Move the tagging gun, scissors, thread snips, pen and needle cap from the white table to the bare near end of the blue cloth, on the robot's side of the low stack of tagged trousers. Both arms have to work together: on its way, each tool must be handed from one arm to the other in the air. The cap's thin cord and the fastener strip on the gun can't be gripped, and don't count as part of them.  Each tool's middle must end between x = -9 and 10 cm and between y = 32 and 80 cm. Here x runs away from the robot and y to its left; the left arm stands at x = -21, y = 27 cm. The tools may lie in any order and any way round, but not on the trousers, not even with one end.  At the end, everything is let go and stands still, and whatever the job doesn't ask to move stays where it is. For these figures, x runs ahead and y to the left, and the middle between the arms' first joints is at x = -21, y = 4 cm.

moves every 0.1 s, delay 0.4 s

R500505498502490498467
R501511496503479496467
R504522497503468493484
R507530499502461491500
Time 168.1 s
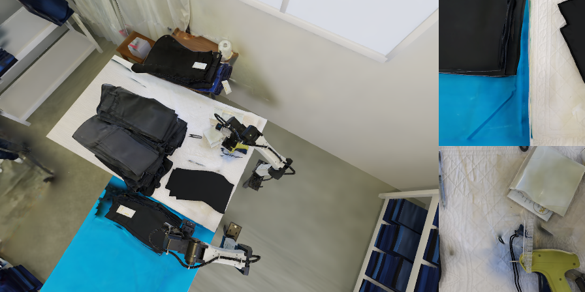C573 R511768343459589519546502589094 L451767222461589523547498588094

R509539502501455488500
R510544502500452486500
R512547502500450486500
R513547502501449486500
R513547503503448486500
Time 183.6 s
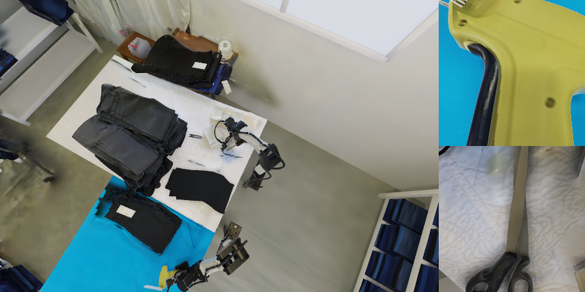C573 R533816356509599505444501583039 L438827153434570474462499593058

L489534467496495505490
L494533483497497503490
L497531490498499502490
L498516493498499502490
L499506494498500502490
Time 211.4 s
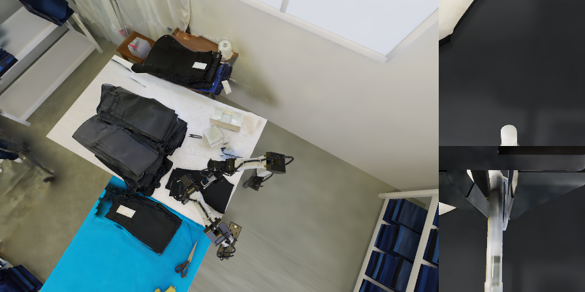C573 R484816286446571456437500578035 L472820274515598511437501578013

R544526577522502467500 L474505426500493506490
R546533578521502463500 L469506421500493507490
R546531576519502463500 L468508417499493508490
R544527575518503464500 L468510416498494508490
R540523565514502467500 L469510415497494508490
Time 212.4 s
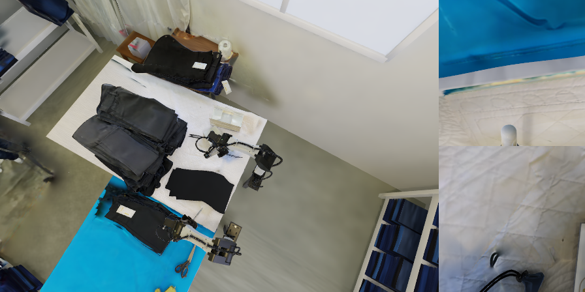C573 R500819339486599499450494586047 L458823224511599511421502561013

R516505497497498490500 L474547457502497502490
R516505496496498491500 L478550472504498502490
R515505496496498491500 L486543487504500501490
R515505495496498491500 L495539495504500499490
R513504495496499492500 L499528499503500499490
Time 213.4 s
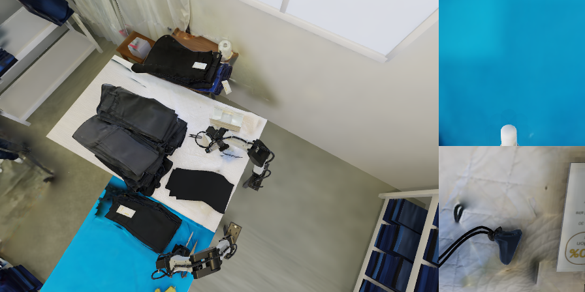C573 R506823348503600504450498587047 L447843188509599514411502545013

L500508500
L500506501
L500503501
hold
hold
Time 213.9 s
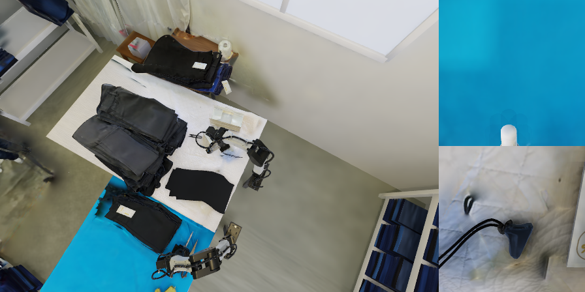C573 R507823348506600503450501587047 L447845188508599515411500545013

hold
hold
R497509505505503498500 L501500500500500500518
R495518510510505496500 L501500500500500500518
R493533507509504493500 L501500500500500500514
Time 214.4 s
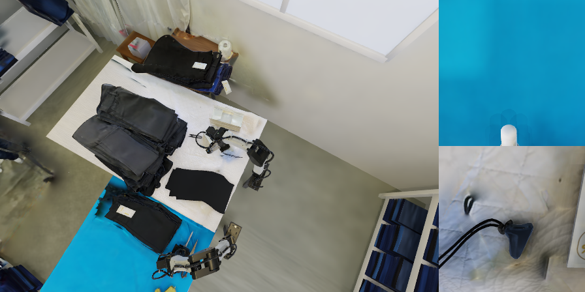C573 R507823348506600503450501587047 L446846188507598516411499545013

R490544501507502493500
R494543496504501494500
R499537496503501497500
R502526498502502499500
R503522498502502499500
R503517497 L505491501501500498500
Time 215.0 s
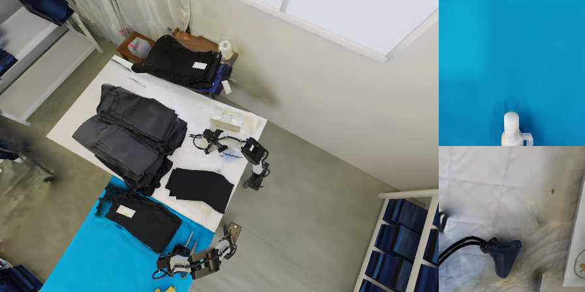C573 R506832349515599508451500587047 L447846188508598516411500545029

R503513496 L510483502501500495500
R502509496 L513468502501501494500
R502508496 L513454502500502495500
R503508496 L501439503494510503500
R503508496 L495430506489517509500
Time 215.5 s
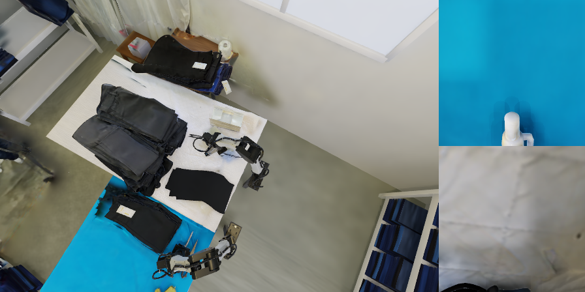C573 R506839349518598509452501588047 L447846188508598516411500545029

R502506496 L496439518485526513500
R501503498 L500452529483532514500
R500502499 L506468533482535514500
R500502499 L510480532483535514500
R500502499499500501460 L509487531484534516500
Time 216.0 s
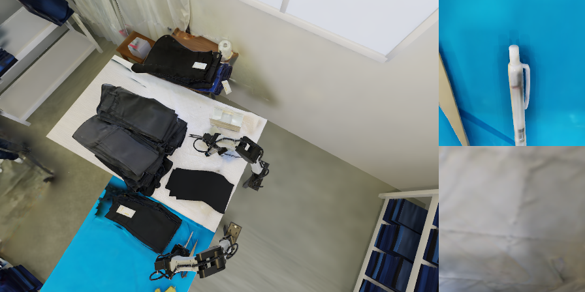C573 R507841348518598509453500588047 L447832190506599513415499552029

R500502499499500501460 L501487531485534520500
R500502500499500501472 L497485533488535524500
R500502500500500501472 L494484534490535526500
R500502500500500501472 L493482536493535528500
L491481539495535528500
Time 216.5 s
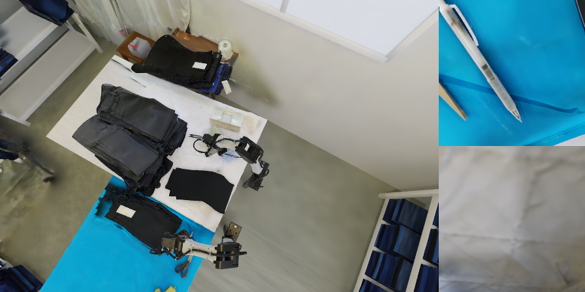C573 R507841348519598510452500588028 L452823206493600498448498585029

R508490495497501497490 L491480542498536529500
R517477490495502494490 L491479544500536530500
R511455483497517495490 L493477546503536530500
R504434477498531497490 L494475549506537530500
R482431471501544502490 L494472552510537530500
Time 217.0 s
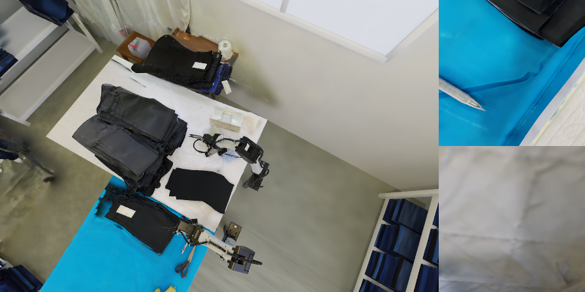C573 R507841348519598510452500588029 L457822221469595500494498600029

R471438462502551506490 L497471556513539529500
R474457452499556503490 L500468559517540529500
R478471447496559501490 L503465561520541528500
R478480448495561499490 L505462561523541528500
R476486449494562498490 L507459562525542527500
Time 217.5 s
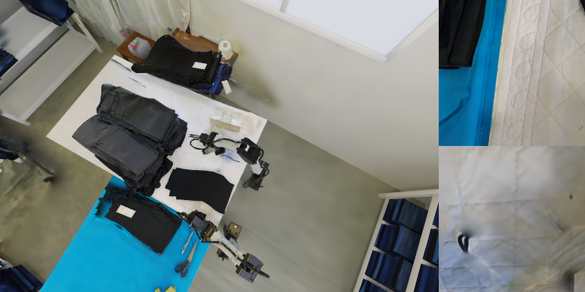C573 R504829344522597506478499597029 L460821236451584523541499591029

R474487450494563498490 L509457561526542526500
R473485451495563499490 L511455559528542525500
R471484452495563500490 L512459554528542522500
R469484453495563500490 L513462550528541520500
R467485454495561501490 L513465546527538517500
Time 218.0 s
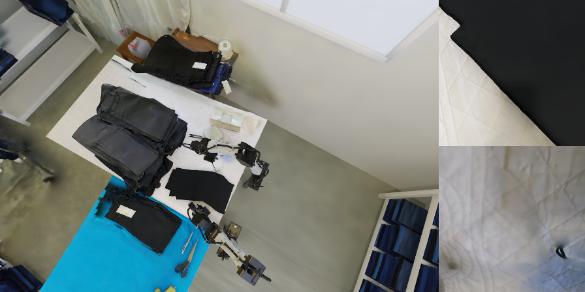C573 R491823327517598494543498590029 L465819253455567559578497562029

R464486455495560502490 L514467543526536515500
R466487459496552502490 L510470535523530513500
R469486463496544503490 L504470531520525511500
R475487471496532503490 L498468527518519511500
R481487478496522503490 L495470525516515510500
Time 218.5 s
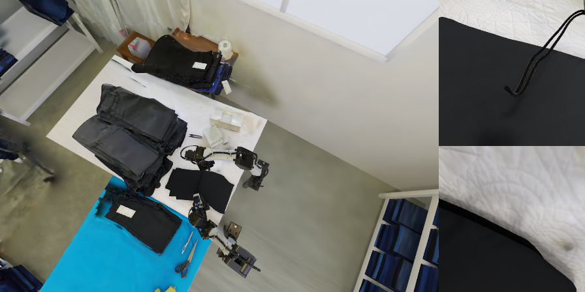C573 R482821309509598484592498540029 L470818269484546588598494521029

R485487487496514503490 L495473518513510509500
R488487492496508503490 L495475513510507509500
R490488495497504503490 L495475510509505509500
R491489495497502503490 L494476510508504509500
R492489495497501503490 L494477509507503508500
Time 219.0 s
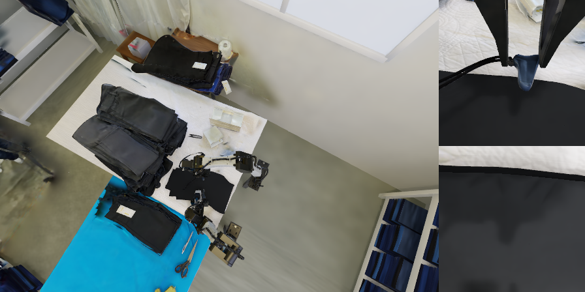C573 R475821298501598483600499498029 L473818276506533594600492496029

R492489495497500503490 L494478509507502508500
R494490496497500502490 L495482507506502507500
R498494497 L498488504504501504500
R502498498 L500493503502501502500
R505501499 L500496502
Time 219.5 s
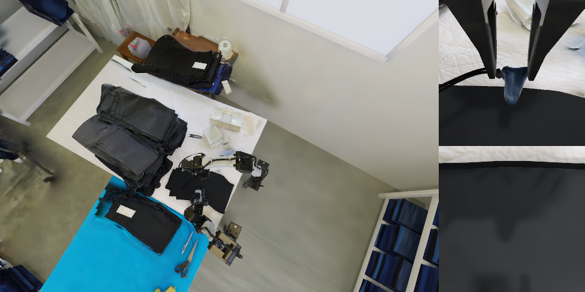C573 R473820297499598482600500492029 L473816278509530595600495493029

R505501500 L500498501
R504500500
R504501500
R502500500
hold
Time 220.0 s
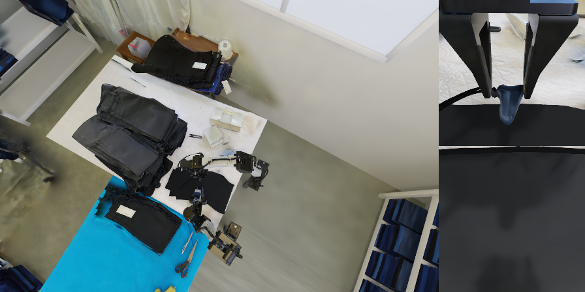C573 R471818296496598479600503492029 L471813279508526596600500491029

hold
hold
hold
L496498508501497501500
L492498516502494502500
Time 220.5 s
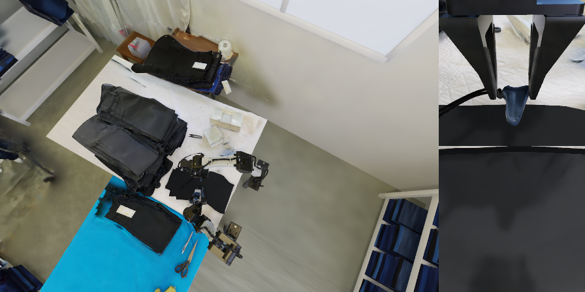C573 R472818296498598479600501492029 L471812279508526596600500491029

L494503527502494502500
L496512533500495500500
L499518529498496498500
L499517524498497498500
L496512514499496499500
L495509508499496499500
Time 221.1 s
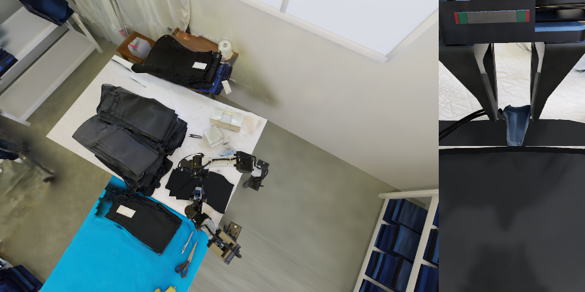C573 R472818296498598479600501492029 L472811284508524597600503491029

L494508503499496499500
L495508502499496499500
L496508502498497499500
L496509502498497499500
L497508502498497499500
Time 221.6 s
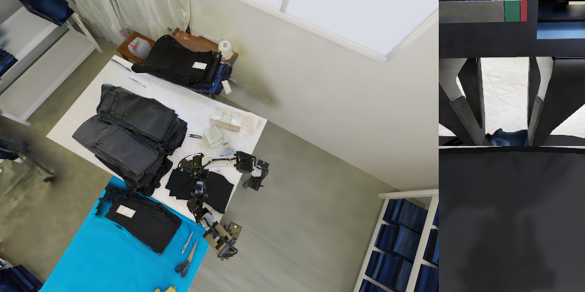C573 R472818296498598479600501492029 L473814291509525597600501491029

L498506501
L499502500500499500470
L500500500500500500470
L500501500500500500488
L500501499500500500488
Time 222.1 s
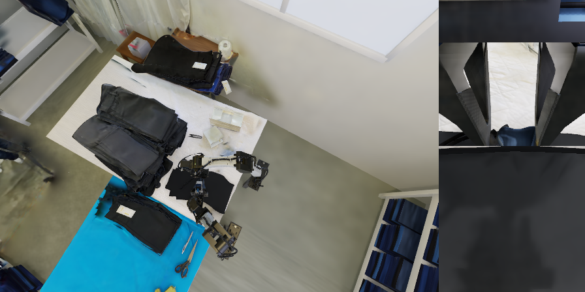C573 R472818296498598479600501492029 L472816292506526596600500493029

L500501499500500500488
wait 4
R500501500500500500524
R500501500500500500524
R500500500500500500520
hold
hold
hold
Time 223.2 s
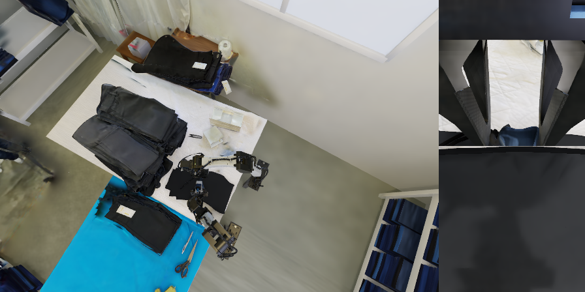C573 R472818296497598480600501492041 L472816292506526597600501494013

R511488506502496497500
R521475512503492493500
R508471534511481498484 L494504489498494499490
R492475553518470505484 L487506479496487499490
R484492571525463507491 L479510458493477497490
R484506579530458507500 L471506443491470498490
R484511579532455509500 L466504427490464497490
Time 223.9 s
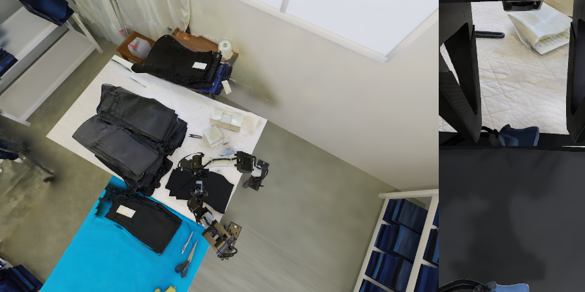C573 R473813296500598480600500497047 L472816292505526596600501494013

R477510579532453513500 L466509419489461495490
R476507578531453517500 L467514413488459492490
R472495579531452523500 L469517412489459490490
R472483577530451530500 L468514412490458490490
R470475575529450534500 L469514412491458490490
